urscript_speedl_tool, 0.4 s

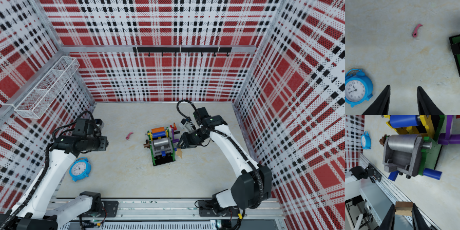R 41 666 359, -66 75 -3, 70 63 34, 23. L -354 676 382, 1 86 50, 100 -1 0, 37. Camera 879, 0 76 65, 100 0 0

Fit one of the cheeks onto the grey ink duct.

speedl(in_tool([0.049, -0.037, -0.008, 0.33, 0.09, -0.63]), a=5) # right
rq_move(255) # right
speedl(in_tool([0.000, 0.000, 0.000, 0.00, 0.00, 0.00]), a=5) # left
rq_move(153) # left
